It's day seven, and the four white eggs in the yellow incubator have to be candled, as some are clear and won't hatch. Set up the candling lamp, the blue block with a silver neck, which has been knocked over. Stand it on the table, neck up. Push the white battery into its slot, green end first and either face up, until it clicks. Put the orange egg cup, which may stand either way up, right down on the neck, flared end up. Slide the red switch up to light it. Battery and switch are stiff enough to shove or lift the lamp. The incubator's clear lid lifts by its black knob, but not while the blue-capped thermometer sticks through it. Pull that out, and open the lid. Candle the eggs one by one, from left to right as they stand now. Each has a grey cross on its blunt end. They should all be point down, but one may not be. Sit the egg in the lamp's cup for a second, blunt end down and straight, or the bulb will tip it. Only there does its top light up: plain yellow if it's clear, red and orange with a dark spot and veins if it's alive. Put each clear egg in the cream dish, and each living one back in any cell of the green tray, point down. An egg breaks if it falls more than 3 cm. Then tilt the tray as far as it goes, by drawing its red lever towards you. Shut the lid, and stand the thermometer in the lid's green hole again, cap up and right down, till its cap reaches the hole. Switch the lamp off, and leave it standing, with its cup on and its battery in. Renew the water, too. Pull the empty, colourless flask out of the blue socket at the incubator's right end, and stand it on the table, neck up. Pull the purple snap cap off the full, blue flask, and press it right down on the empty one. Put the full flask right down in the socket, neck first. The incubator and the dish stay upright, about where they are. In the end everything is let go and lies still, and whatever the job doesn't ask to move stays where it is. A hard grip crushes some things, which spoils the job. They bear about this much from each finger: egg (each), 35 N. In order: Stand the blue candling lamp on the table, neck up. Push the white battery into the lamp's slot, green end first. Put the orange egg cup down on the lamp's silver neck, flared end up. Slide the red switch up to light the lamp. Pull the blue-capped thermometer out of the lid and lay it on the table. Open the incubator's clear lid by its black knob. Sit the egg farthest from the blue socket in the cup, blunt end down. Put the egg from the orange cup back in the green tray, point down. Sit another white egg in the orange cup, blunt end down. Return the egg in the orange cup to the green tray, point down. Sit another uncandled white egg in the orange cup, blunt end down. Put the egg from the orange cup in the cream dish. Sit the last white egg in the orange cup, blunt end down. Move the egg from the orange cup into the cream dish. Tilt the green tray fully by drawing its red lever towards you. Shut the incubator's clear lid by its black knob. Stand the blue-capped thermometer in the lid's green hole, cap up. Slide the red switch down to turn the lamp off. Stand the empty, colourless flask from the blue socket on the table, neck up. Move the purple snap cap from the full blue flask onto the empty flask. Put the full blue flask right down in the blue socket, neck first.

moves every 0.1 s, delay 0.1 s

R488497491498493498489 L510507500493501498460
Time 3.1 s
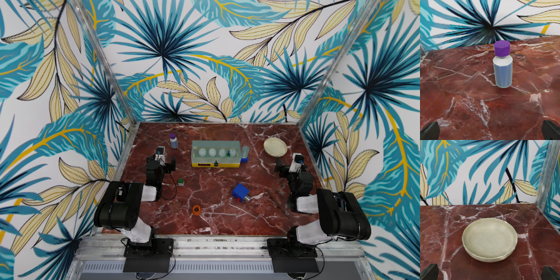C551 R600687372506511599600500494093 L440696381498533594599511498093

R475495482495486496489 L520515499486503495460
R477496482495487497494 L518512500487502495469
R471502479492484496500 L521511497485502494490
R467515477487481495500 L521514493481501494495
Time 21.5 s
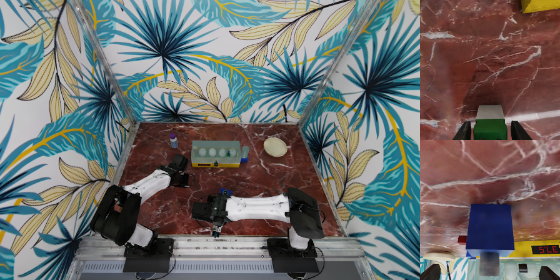C551 R515700320515583554403500526089 L464713352504595531599500487030

L500500500500500500482
L500500500500500500483
L500500500500500500491
L500500500500500500491
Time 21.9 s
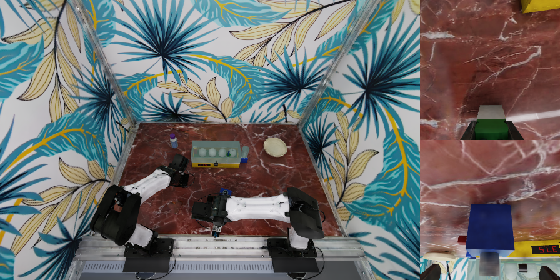C551 R515700320515583554403500526089 L464713352504595531599500487026

L500500500500500500491
hold
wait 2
R509489491496505504460 L504486498502503498490
R519478483491510508460 L508473497504506497490
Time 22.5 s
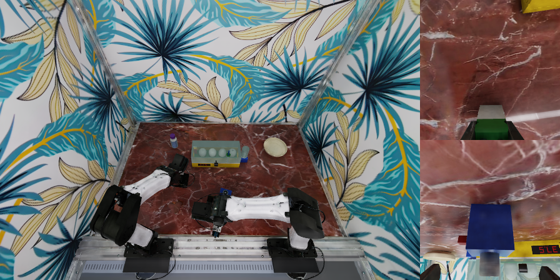C551 R515700319515583554404500526071 L464713352504595531599500487026

R526469478487515512473 L514467495508511494490
R530467476484517514493 L520465495513516491490
R530474477482516513500 L524470494515520490490
R528480479480515513500 L527477491515522490490
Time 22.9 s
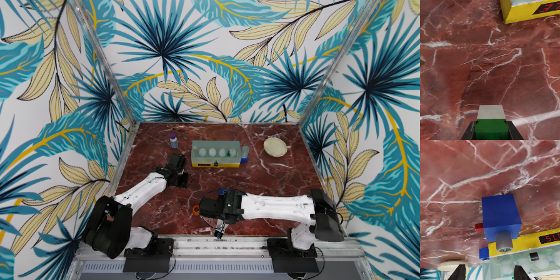C551 R521688314505590543409487539044 L466705350513591539597496477026

R525484483480514514500 L530478493516523489490
R522487484480513514500 L532475497518523488490
R518490486480512515500 L533472498520524487490
R514493488479511516500 L533470499521524486490
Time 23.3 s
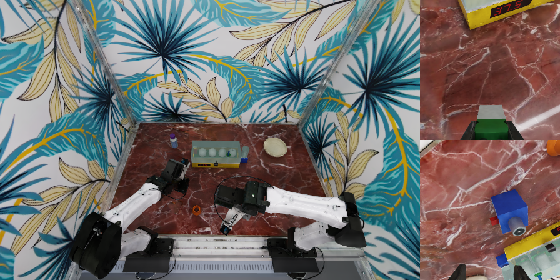C551 R528680312493596529419478554044 L472702346530585545590491457026

R510494492480509518500 L533469498521524486490
R506495494481508520500 L533468499521524486490
R500495496482507522500 L533467498522524486490
R494495499483505523500 L533467497522524485490
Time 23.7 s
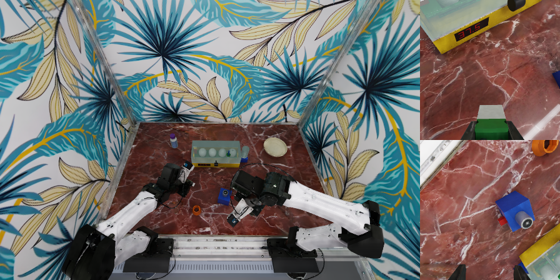C551 R534676312478596515432474568044 L479698344548573548578489439026

R490495502484505524500 L533466496522524485490
R488495504486504526500 L533464495523524485490
R486495506487504527500 L533462495523524485490
R485493508488504528500 L532462494524525485490
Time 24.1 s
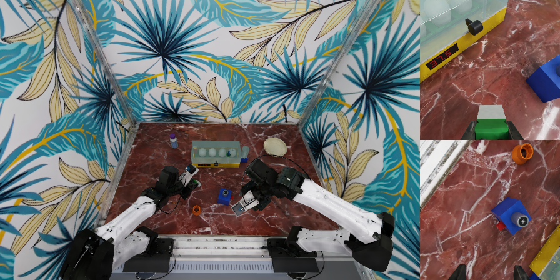C551 R535675315459591506446471579044 L487694341565561546563491423026

R482492511489504529500 L532461493524525484490
R481492513490504530500 L531462492524525484490
R481492514491504530500 L531464490523525485490
R481490516492505531500 L531464489523525485490
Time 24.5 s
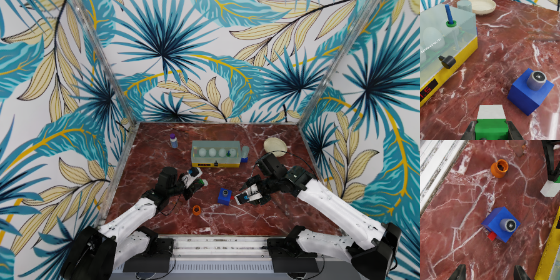C551 R534675320440580503462468587044 L494688339581545539544497410026

R480489518492506531500 L530464488524525484490
R480488519492507531500 L529464487524525484490
R480487521493508531500 L528464486524525484490
R481487523493508530500 L528463485524525484490
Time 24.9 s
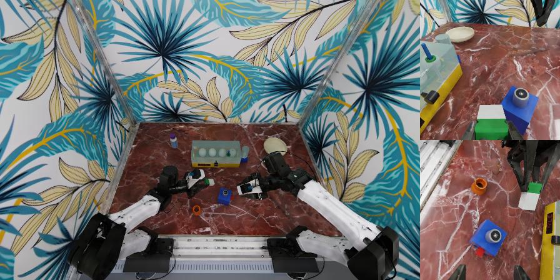C551 R531675326423563505480469593044 L501684337592530527526507404026

R484486517496505524500 L521467487520519487490
R483486514498504521500 L519467488519518488490
R483488511498502517500 L517467489519516489490
R485493510498502515500 L517470490517516489490
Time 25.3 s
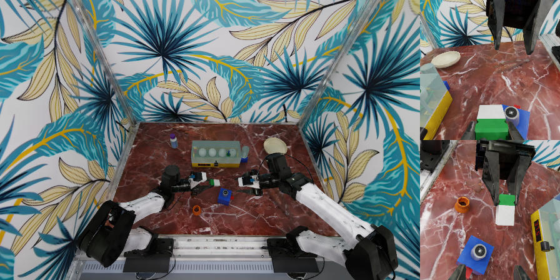C551 R528674330413549509493470595044 L506680334597519515512516402026

R487493509498501513500 L515472492516513491490
R488496506499500510500 L511474494513510492490
R488498504499499507500 L508477495511507494490
R488500502500499505500 L506480496509505495490
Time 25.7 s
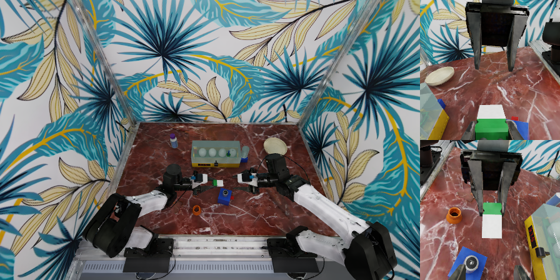C551 R525673333410542511498471596044 L508677333599513508505523403026

R487502501500498504500 L506484497507504496490
R490503501500499503500 L506485498506504497490
R493503502 L506486498506504497490
R496503502 L504488499505503497490
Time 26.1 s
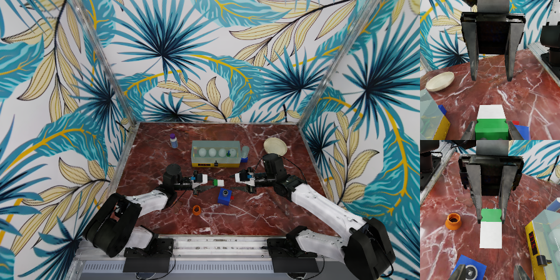C551 R522673333409541510497471596044 L509675332599511506503526404026

R497503502 L502493499503501498490
R498504502 L501497499
R498504501
R498503501
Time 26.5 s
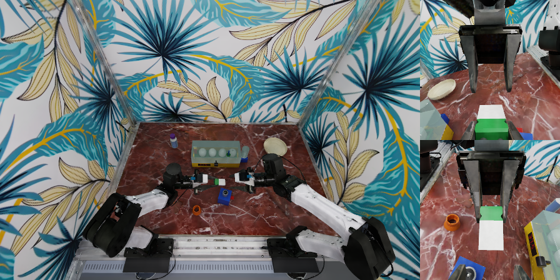C551 R522674333409540510498471596044 L510673332599509505502529404026

hold
R498499501
R499499500
hold
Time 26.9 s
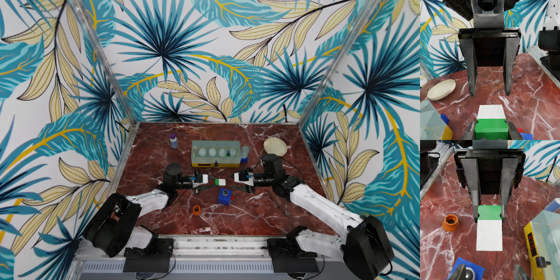C551 R522674334409539511498470596044 L510673332600509505502529404026

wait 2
R496501499
R491502499
R492502500
R492502502
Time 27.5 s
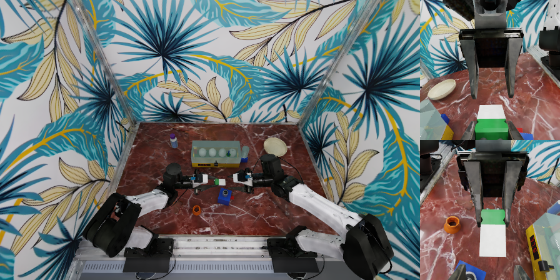C551 R519674332408539508496471596044 L510673332599509506503529404026

R493501504501502499500
R492502504
R492502505501502498500
R492501506502502498500
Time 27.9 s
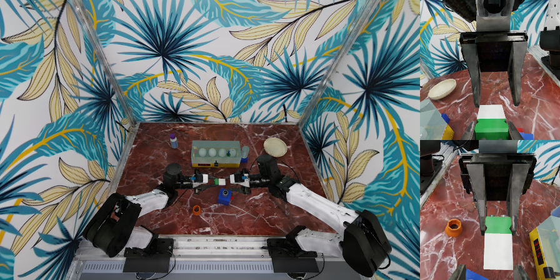C551 R517676332409540507496472596044 L510673332599509506503529404026

R491499506502502498500
R493496506502502499500
R495494506502502500500
R497493506502502500500
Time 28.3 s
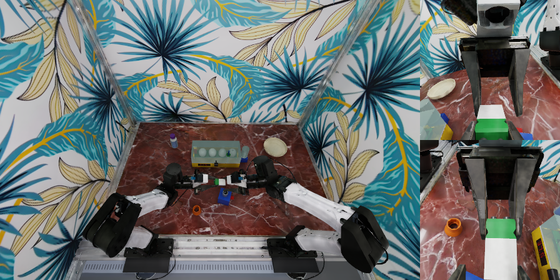C551 R515677332409542508496472596044 L510673332599509505503529404026

R498492506502502501500
R498493506
R498492506503501501500
R498493505
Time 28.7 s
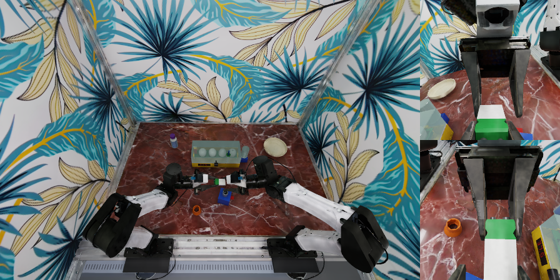C551 R515677333409542509496472596044 L510673332599509506503529404026

R499494504
R500497502
hold
hold
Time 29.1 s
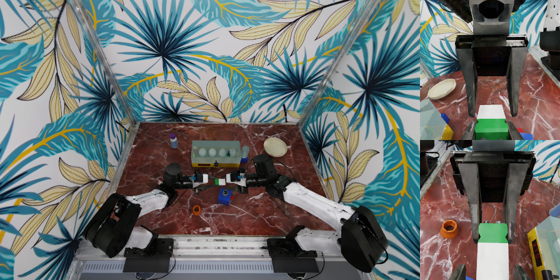C551 R515676333409541510497471596044 L510673332599509506503529404026

hold
R500499500500500500491
R500499500500500500491
R500499500500500500482
R500500500500500500482
R500500500500500500482
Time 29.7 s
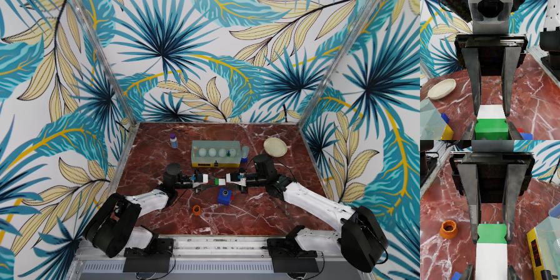C551 R515675334409541510497470595026 L510673332599509505503529404026

R500501499500500500483
R500501499500500500491
R500501499500500500491
R500501499500500500491
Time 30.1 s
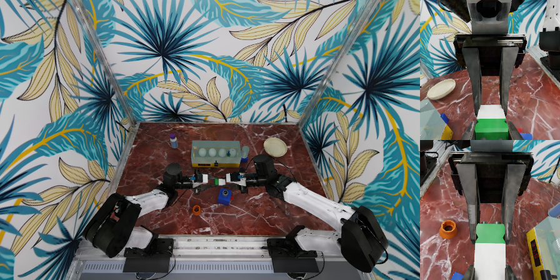C551 R515675334409541510497470595025 L510673332599509505503529404026

hold
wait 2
L500501500500500500540
L500501500500500500540
L500501500500500500540
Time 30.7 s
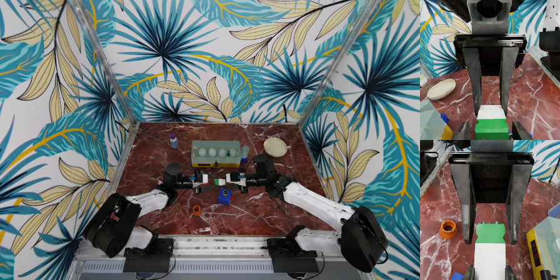C551 R515675334409541510497470595025 L510673332599509506503529404063

L500501500500500500527
L500501500500500500519
L500501500500500500506
hold
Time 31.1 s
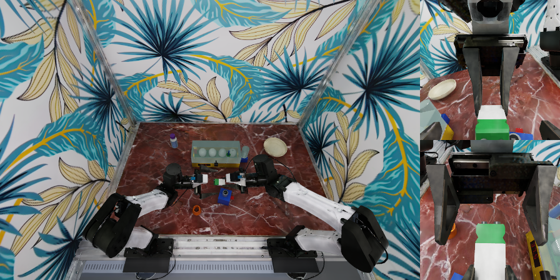C551 R514675334409541510497470595025 L510672332599508506503529404089

hold
hold
L488501501
L475500501
R515499498497501499490 L472506500498502503500
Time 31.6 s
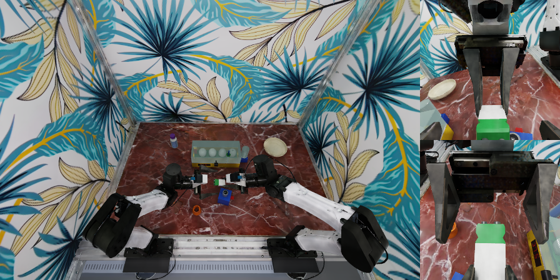C551 R515676334409541510497470595025 L508673333599509507504529404089

R530498495495502498490 L475510497497505504500
R542498492492503497490 L481517493495508505500
R532501490492500497490 L487515493495507504500
R529515484489499495490 L497521495494509506500
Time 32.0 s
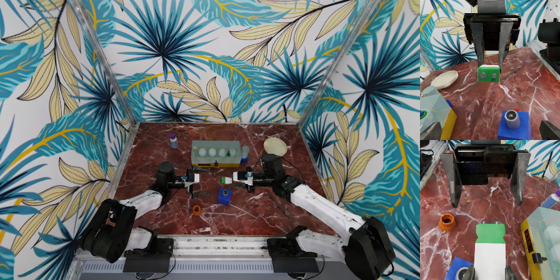C551 R525673335410542516504471596025 L500677333599513506502527404089

R529526482487499494490 L506529496493510508500
R535529481487500494490 L510537499491511510500
R533533482487501495490 L511543498489511511500
R528537482488500495490 L511543497489512511500
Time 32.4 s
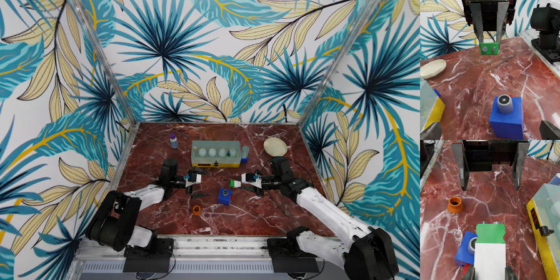C551 R535680332414549515506480598025 L502687334597522498493520402089

R524541482488500495490 L511542497489511511500
R521542484489501495490 L511542497489511511500
R518543486489501495490 L511543496489510511500
R516544487490501496490 L511544497489510512500
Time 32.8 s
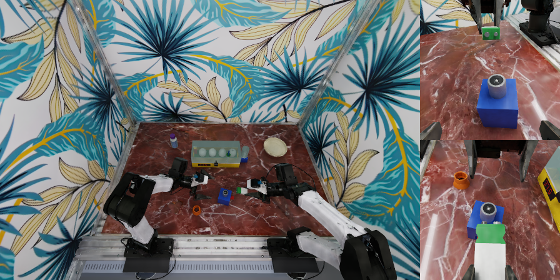C551 R542693328418556513509489599025 L506700335593532485481509402089

R513545491491502495490 L506530496492507508500
R511544494493503495490 L502516495494505505500
R508540497495503495490 L498505494496503502500
R507529501497503497490 L499501496497502501500
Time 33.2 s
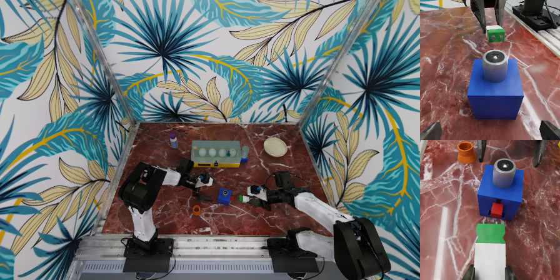C551 R546708325422561510511499599025 L508708335590538479476503403089

R498521504499502498490 L500500497497501500500
R491516506 L500500498497501500500
R488515505498501499490 L500500498497501500500
R488513504497501499490
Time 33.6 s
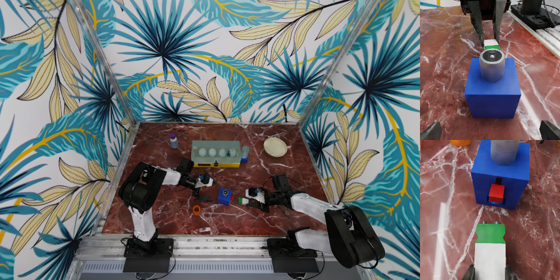C551 R545714326423563510511498599025 L508708335590538478475502403089

R490509504497502499490 L500500498
R491506503498502500490 L500499498
R491504502497502500490 L501498499
R492505501496502500490 L501498500
